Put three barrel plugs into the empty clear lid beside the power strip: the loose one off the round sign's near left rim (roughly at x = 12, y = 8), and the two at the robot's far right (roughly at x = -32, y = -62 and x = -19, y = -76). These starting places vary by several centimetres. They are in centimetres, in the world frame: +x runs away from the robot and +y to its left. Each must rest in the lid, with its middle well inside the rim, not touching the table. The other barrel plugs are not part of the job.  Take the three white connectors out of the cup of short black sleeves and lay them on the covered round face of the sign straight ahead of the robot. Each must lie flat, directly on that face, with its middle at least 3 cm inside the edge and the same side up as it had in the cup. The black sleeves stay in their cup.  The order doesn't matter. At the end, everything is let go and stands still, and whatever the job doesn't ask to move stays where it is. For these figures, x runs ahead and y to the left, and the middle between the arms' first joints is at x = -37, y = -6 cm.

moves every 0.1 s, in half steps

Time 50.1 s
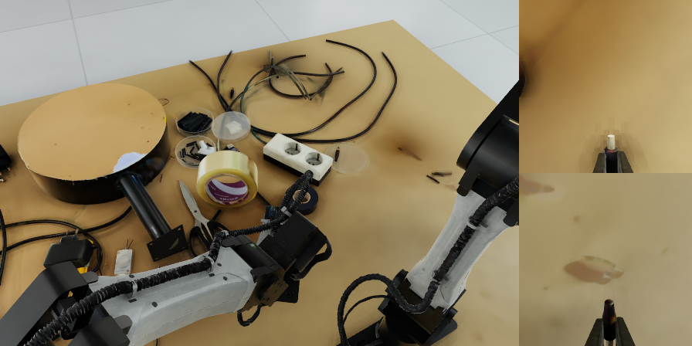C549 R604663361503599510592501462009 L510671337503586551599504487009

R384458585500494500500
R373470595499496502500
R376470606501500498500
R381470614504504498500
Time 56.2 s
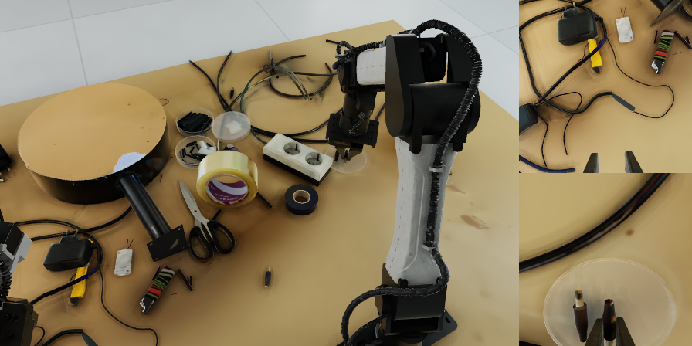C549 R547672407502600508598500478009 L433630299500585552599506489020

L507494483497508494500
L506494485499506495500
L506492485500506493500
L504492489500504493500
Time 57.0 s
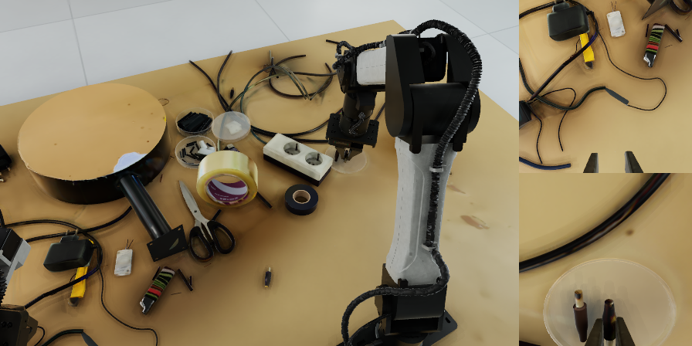C549 R547672407502600508598500478009 L434629297505586550599503486020

L501496503
L501496503
L498496503
L501496503
L501496503
L499496502
L498496503
L498496503
L501496503
L499496502
L499496502
L499496502
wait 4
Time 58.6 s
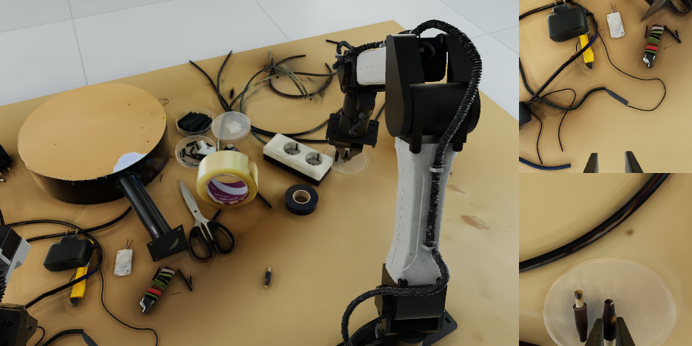C549 R547672407502600508598500478009 L434629297505586551599502486020

R500500500500500500508
R500500500500500500508
R499500502500500500506
hold
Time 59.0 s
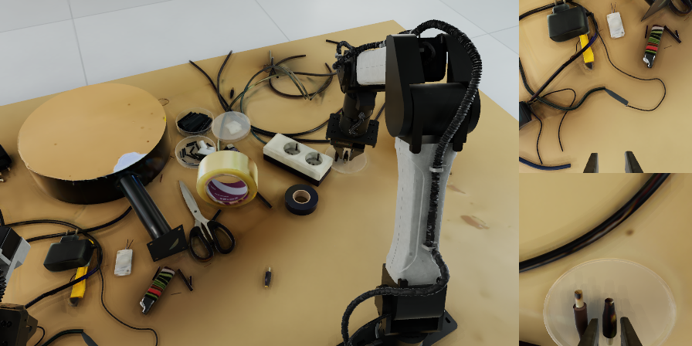C549 R547672407502600508598500478017 L434629297505586551599502486020

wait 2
R500494500
R500490500
R494462490
R488432481
R470412448502498501510
R453392422504496500510
R432406382506494501506
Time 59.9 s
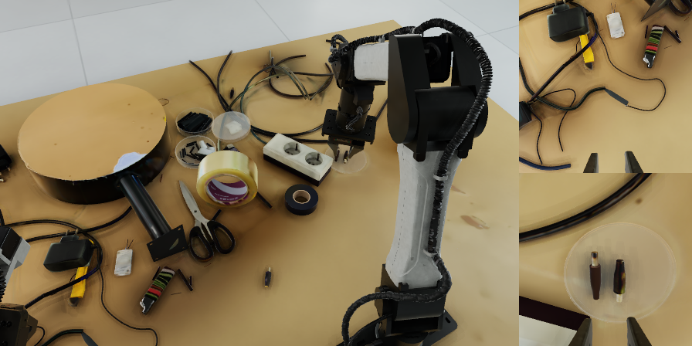C549 R542663401501600509598501480026 L434629297505586551599502486020

R422442347501494498500
R421476325497494498500
R422488328497496498500
R424488336501500498500
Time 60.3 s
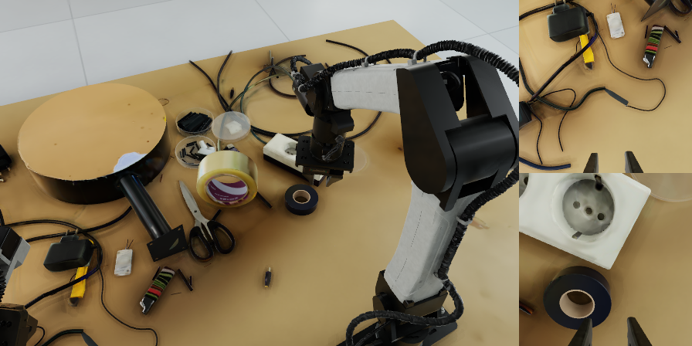C549 R527659375501600508599500490026 L434629297505586551599502486020

R424488340503502499500
R427500338503504499500
R432512338501506498500
R444520352501510498500
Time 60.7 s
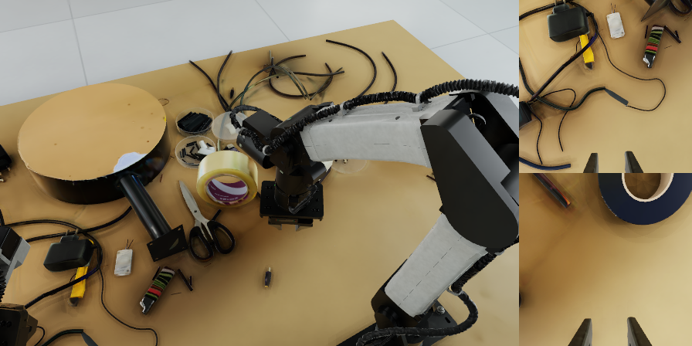C549 R511661348500600508600500499026 L434629297505586551599502486020

R452520371503512499500
R471510410504516500500
R482502443506516501500
R495496476506516501500
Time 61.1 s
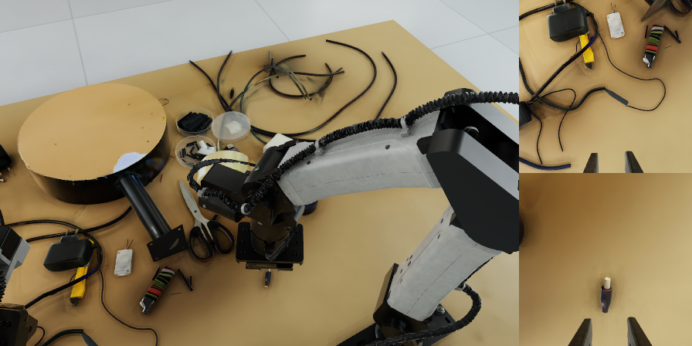C549 R504664332502600507600499498026 L434629297505586551599502486020

R505496491506514501500
R510496499504510500500
R509496501504506500500
R511496502
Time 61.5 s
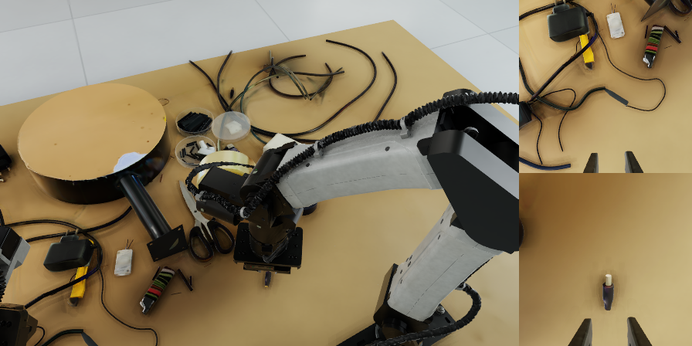C549 R503664332501600508600499493026 L434629297505586551599502486020

R511496502
R510496499
R507496500
R504496498
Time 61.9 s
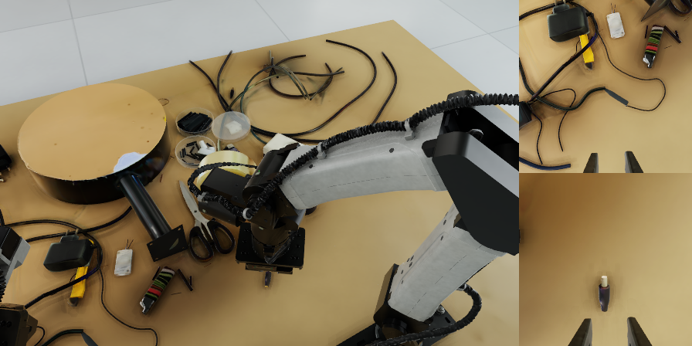C549 R504663332502600509600499492026 L434629297505586551599502486020

R503498499
hold
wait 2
R498502496
R493506496500504500500
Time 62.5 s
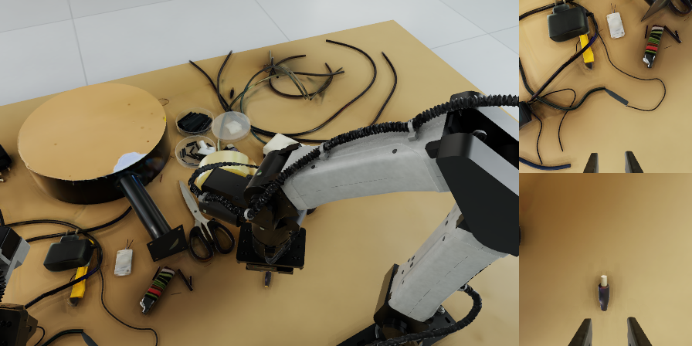C549 R504663332501600510600499493026 L434629297505586551599502486020

R492520498
R490534501500506500500
R493548505
R493556508
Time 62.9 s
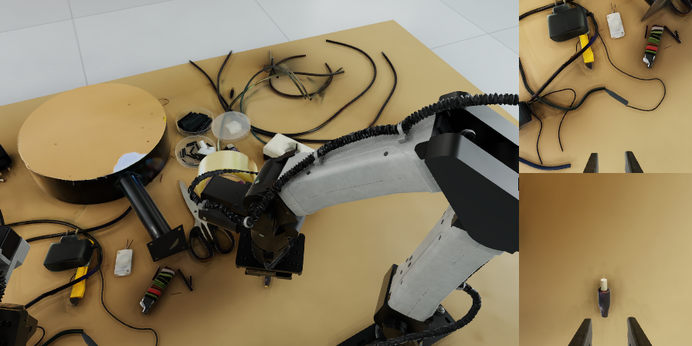C549 R504666331501600510600499491026 L434629297505586551599502486020

R492548509
R490536510
R488522509
R491514508
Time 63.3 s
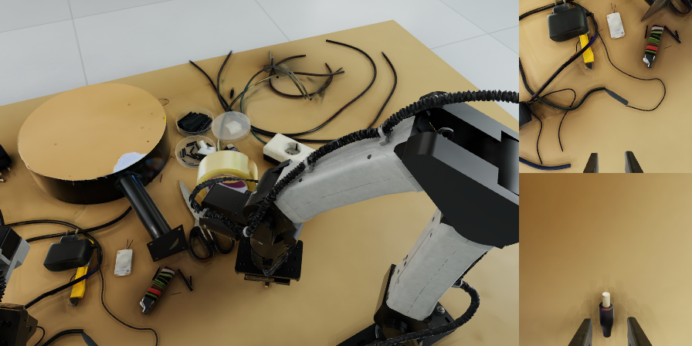C549 R504671332501600510600500491026 L434629297505586551599502486020

R494512506
R498512503
R498510503
R498506503
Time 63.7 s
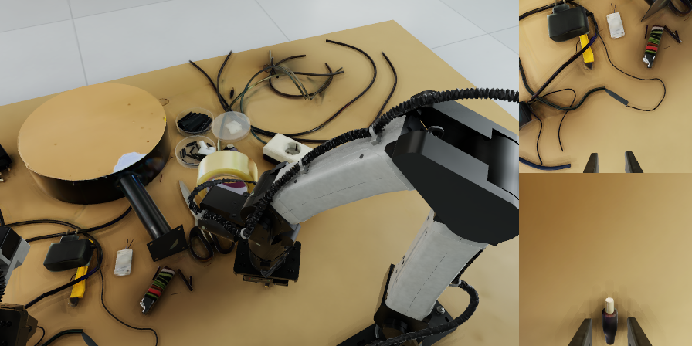C549 R503672332501600510600499491026 L434629297505586551599502486020

hold
hold
hold
hold
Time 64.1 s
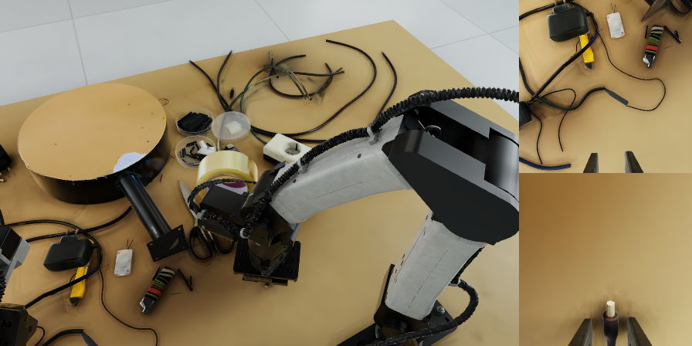C549 R503673332501600510600500490026 L434629297505586551599502486020

R500500500499500497482
R500498500498500499482
R501498498499500497491
hold
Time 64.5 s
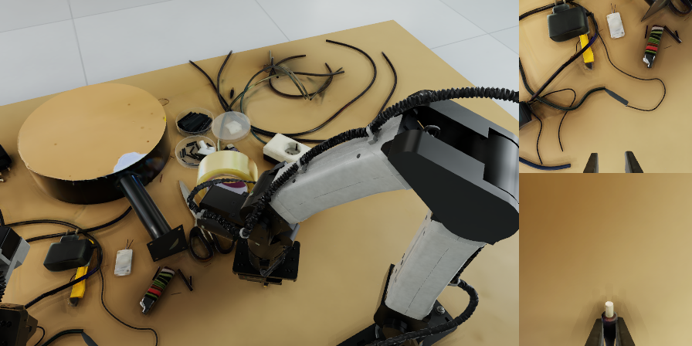C549 R503673332501600510600500490010 L434629297505586551599502486020

hold
hold
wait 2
R503498499
R503496499
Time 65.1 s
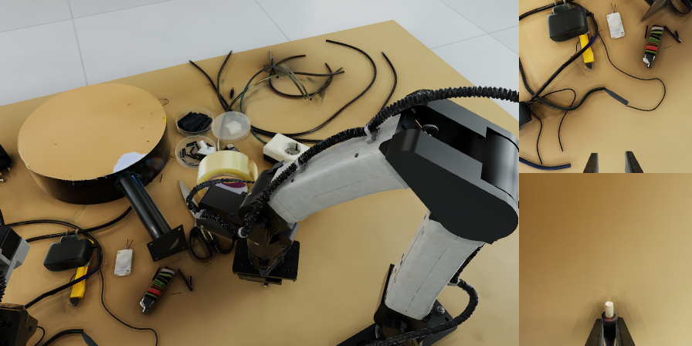C549 R503673332502600509600499490010 L434629297505586551599502486020

R503472499
R501446503
R507414520
R518392536503502506500
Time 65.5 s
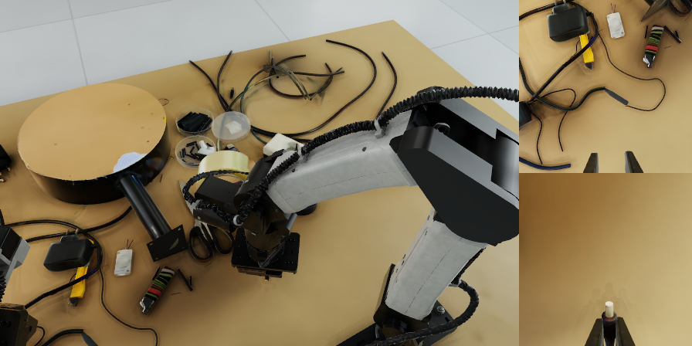C549 R503666334504600509599497489010 L434629297505586551599502486020

R548410569501502505500
R573438590501500503500
R595472612498498499500
R594484626497492501500
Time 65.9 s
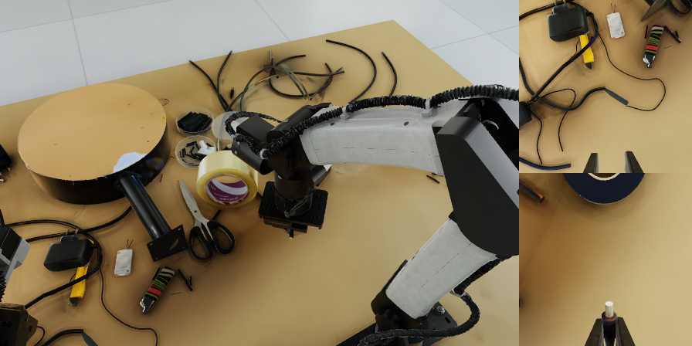C549 R516658351505599508598496478010 L434629297505586551599502486020

R586486640501488505500
R577490646500484507500
R574496649502482508500
R571496657506484510500
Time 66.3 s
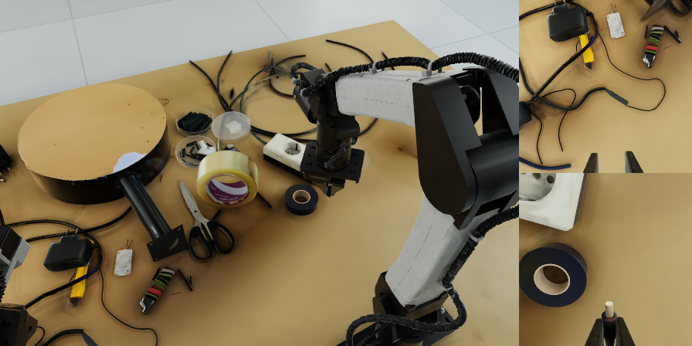C549 R534657373508600504596494474010 L434629297505586551599502486020

R568494662509484512500
R569492665512486511500
R562492649512488511500
R555494629510488510500
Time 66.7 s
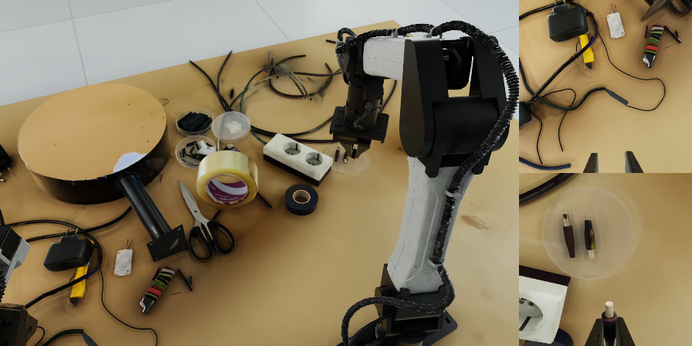C549 R548657398507600507596495474010 L434629297505586551599502486020

R532496588506488510500
R515498555502490508500
R497504526502490508500
R490510513502492508500
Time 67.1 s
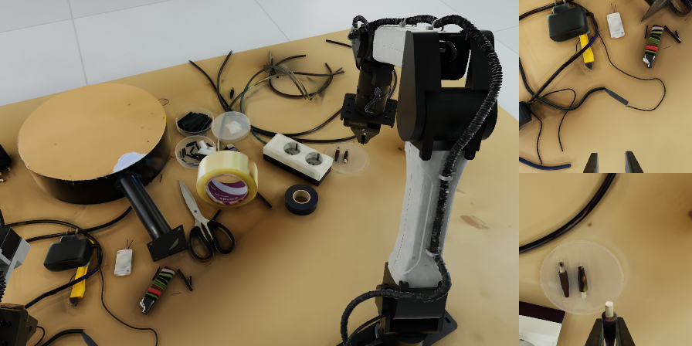C549 R553657406507600507597495476010 L434629297505586551599502486020

R490530510502494508500
R490550510504496509500
R490572510504496509500
R490584510504496509500
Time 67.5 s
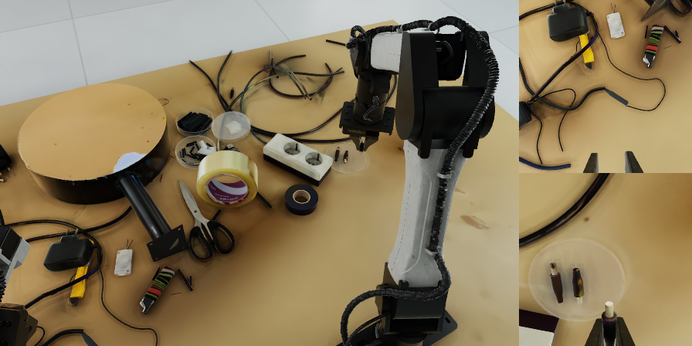C549 R553663404507600504597495477010 L434629297505586551599502486020

R490570517507496508500
R490554522511496509500
R490530525513498510500
R490518522513498510500
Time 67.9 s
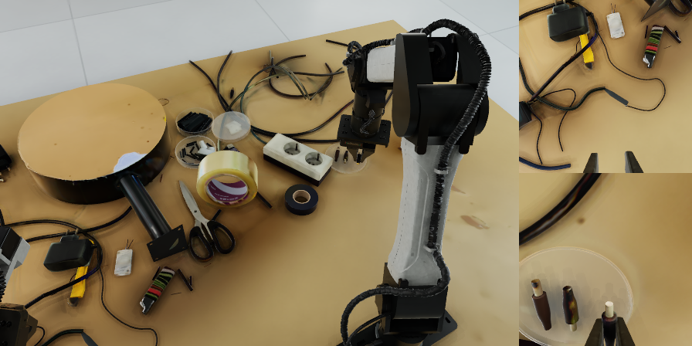C549 R553670404506600504597495477010 L434629297505586551599502486020

R491514520511498509500
R489514515508498509500
R491514511507498508500
R490514510507498508500
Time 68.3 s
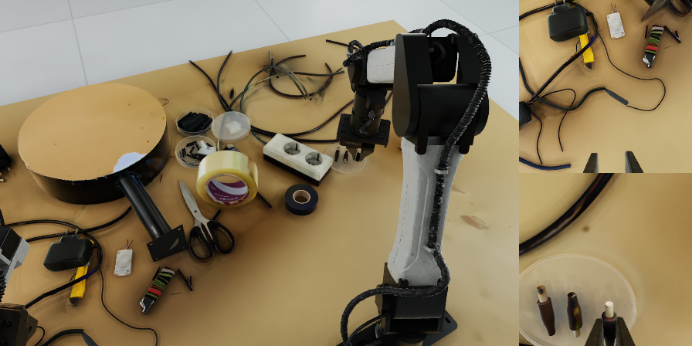C549 R553670405505600506597496477010 L434629297505586551599502486020

R492512509505498507500
R495506509504498505500
R496502507
hold
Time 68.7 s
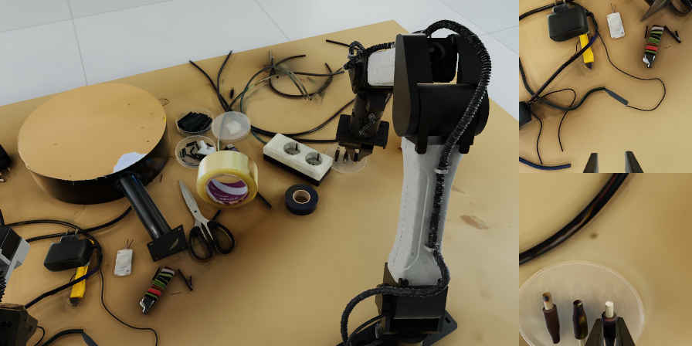C549 R552671406503600509597499477010 L434629297505586551599502486020

hold
hold
hold
R501500498498500499506
R501500498498500499506
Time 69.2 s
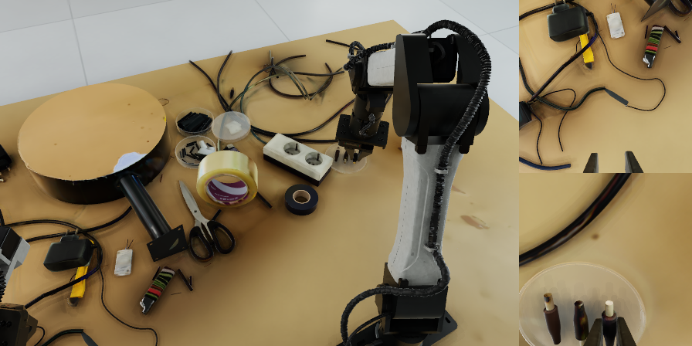C549 R552671407502600509597500478012 L434629297505586551599502486020

R501500498498500499505
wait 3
R500494500
R499490502
R498456499
R495424497502498501500
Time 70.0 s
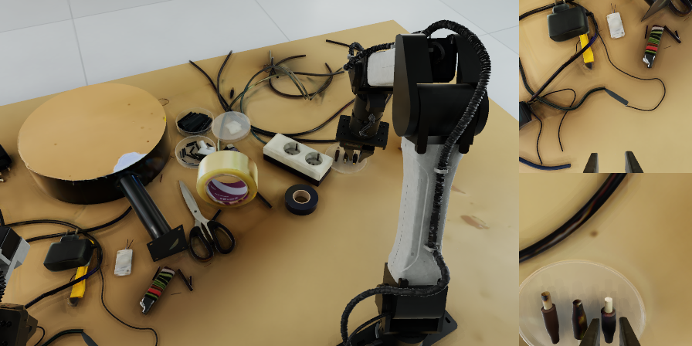C549 R552671406502600507597499478015 L434629297505586551599502486020

R475394499503488502500
R456370505508478502500
R411382506514456504500
R372404505518438508500
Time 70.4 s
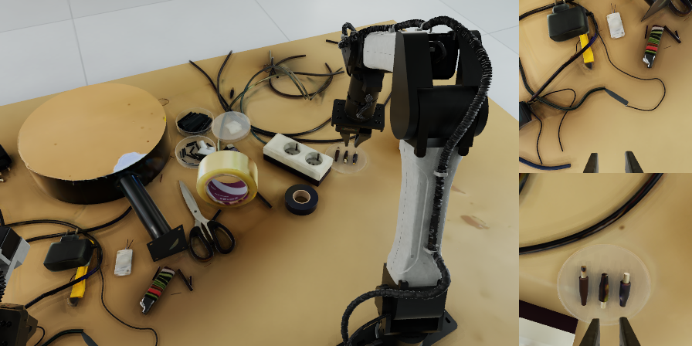C549 R546660407501600509599499490015 L434629297505586551599502486020

R336436500517420510513
R321454503519410511513
R315454513523404513507
R310458522526402515500
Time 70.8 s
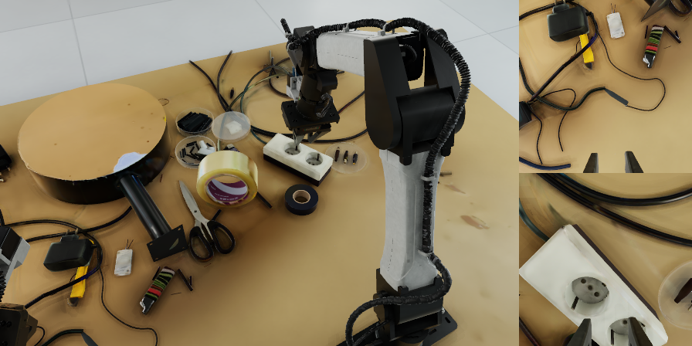C549 R521657403492599512593503535027 L434629297505586551599502486020

R308468528525400517500
R308482525523400516500
R312492521522402515500
R319494518521406516500
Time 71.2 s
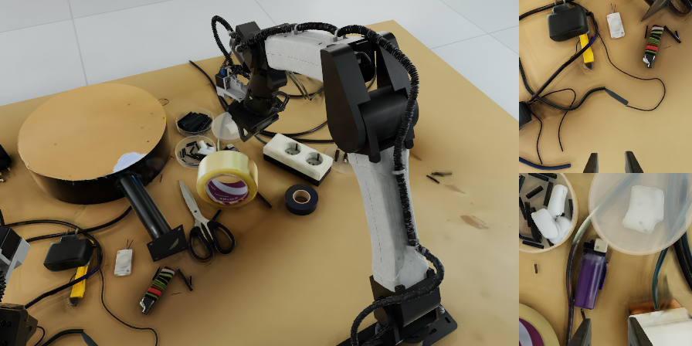C549 R495658406480597513565503576027 L434629297505586551599502486020

R353504515517422514500
R387516508514438512500
R432522502508458509500
R457520503507474508500
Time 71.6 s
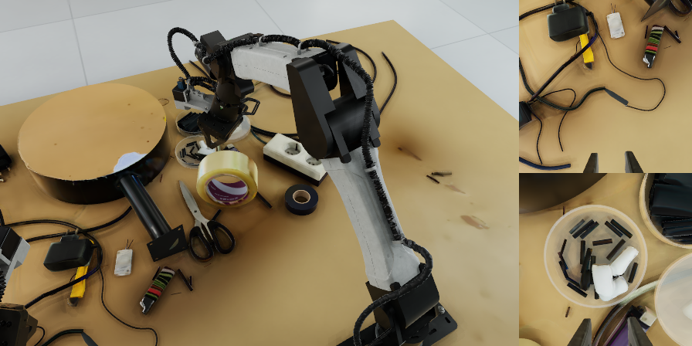C549 R481664407474596509539502592027 L434629297505586551599502486020

R469504510508486509500
R474492513508492509500
R477490512506494510500
R481492510504496509500
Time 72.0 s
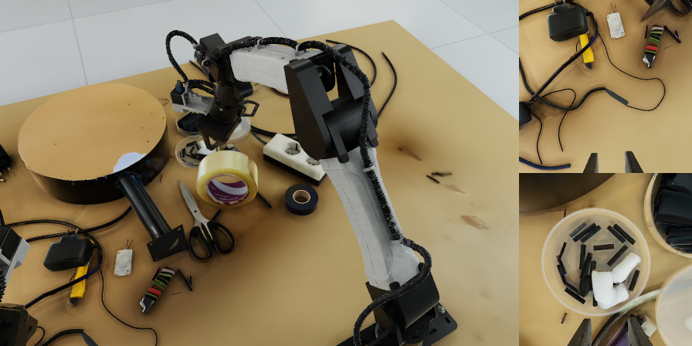C549 R481665408473596510536501593027 L434629297505586551599502486020

R482492508504496509500
R480490507504498509500
R480490507504498509500
R484492507503498506500
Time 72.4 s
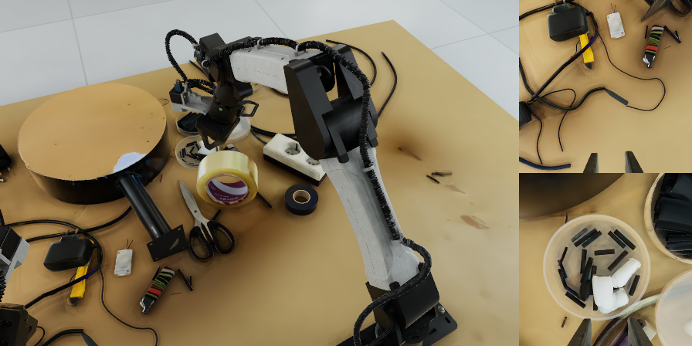C549 R480664408471595510535501594027 L434629297505586551599502486020

R490494506
R493494505
R495494504
R495494504
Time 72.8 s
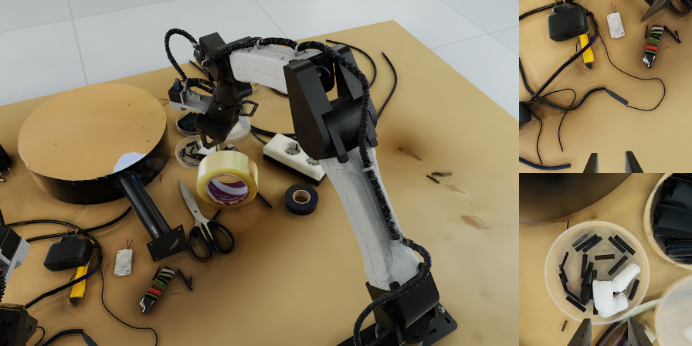C549 R479664409470595510535501594027 L434629297505586551599502486020

R498496503
hold
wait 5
R499502495500496500500
R496506491500490500500
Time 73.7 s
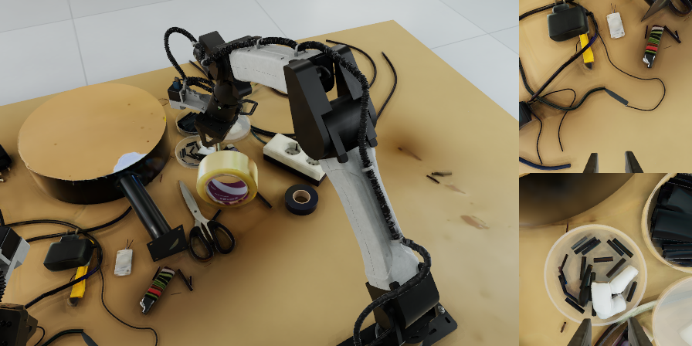C549 R478664409469595511534500594027 L434629297505586551599502486020

R489518491500488500500
R484530491500488500500
R481542493498490499500
R481544496500494500500
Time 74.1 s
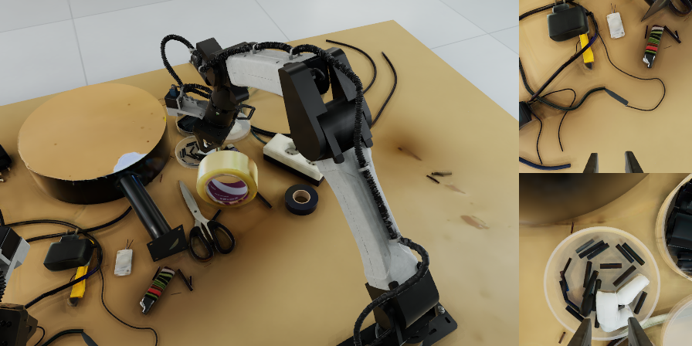C549 R477668409470595509529501596027 L434629297505586551599502486020

R484532500
R487518502
R492508502
R496506500
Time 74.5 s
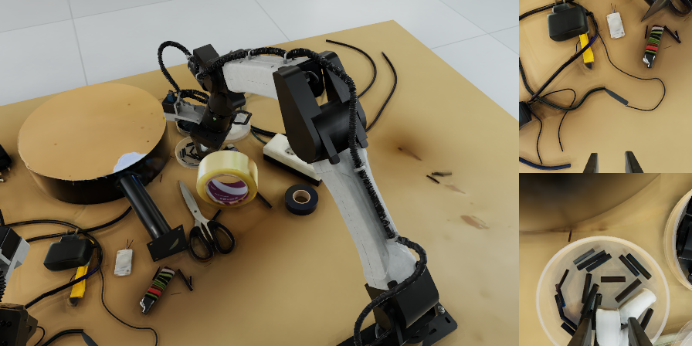C549 R475671409469595509528500596027 L434629297505586551599502486020

R499508497
R499506497
R500506496
R500506496
R501506494
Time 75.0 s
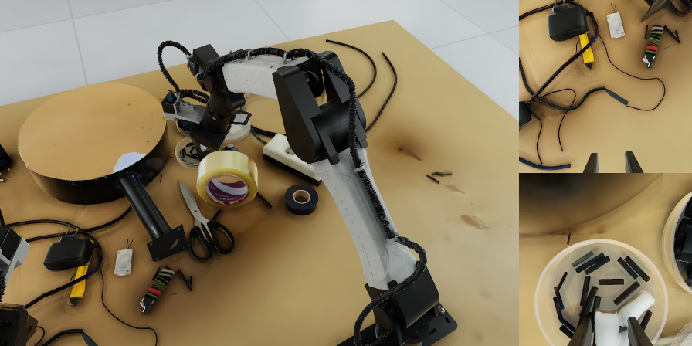C549 R475671410468594510528499596027 L434629297505586551599502486020

R503508495
R503508495
R504508493
R503506495
R503504495
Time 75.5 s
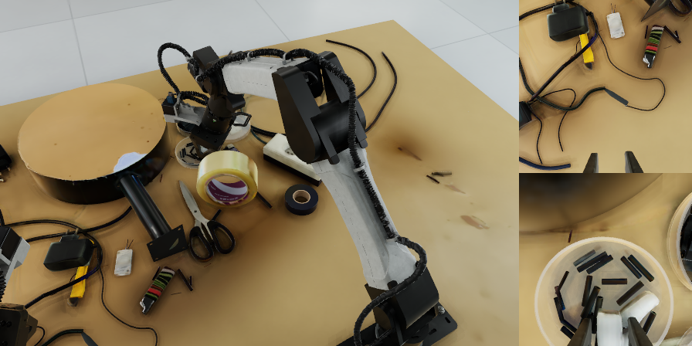C549 R475672409469594510528500596027 L434629297505586551599502486020

hold
hold
R501500498498500499486
R501500498498500499486
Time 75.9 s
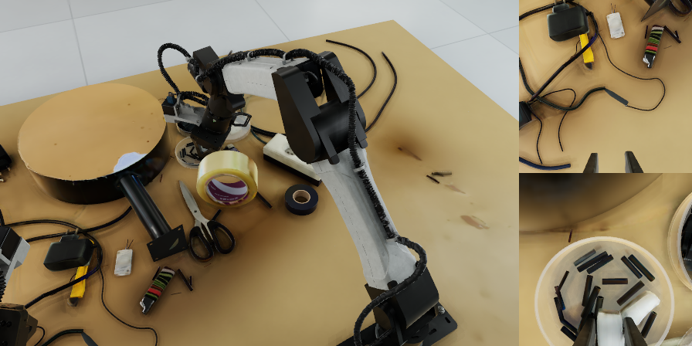C549 R475672409469595509528500596019 L434629297505586551599502486020

R501500498498500499491
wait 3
R500500500498500499506
R502500501
R500490500
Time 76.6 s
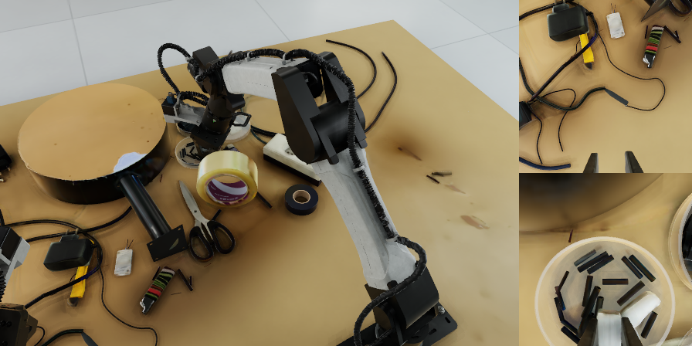C549 R475672409469595509528500596017 L434629297505586551599502486020

R503480499
R504436498501500503500
R503394499501502505500
R498350499508504514500
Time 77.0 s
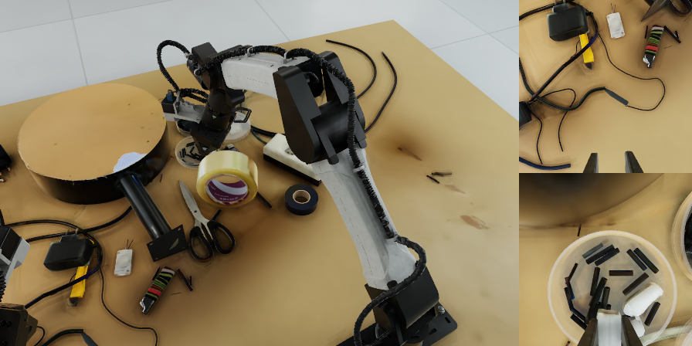C549 R475668408470595506528503596017 L434629297505586551599502486020

R499314497513506521500
R483326486515508530500
R463338481518510536500
R428378468518510533500
